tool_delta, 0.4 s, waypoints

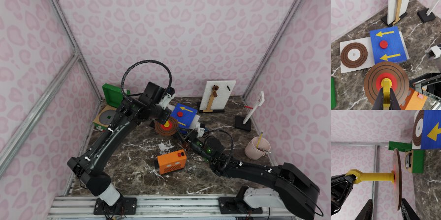R 63 638 389, -75 -1 67, -1 100 1, 41. L 4 553 433, 42 75 51, 78 -1 -63, 8. Camera 887, 0 77 64, 100 0 0

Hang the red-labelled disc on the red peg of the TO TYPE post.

R500518509499499500495 L500500500500500500492
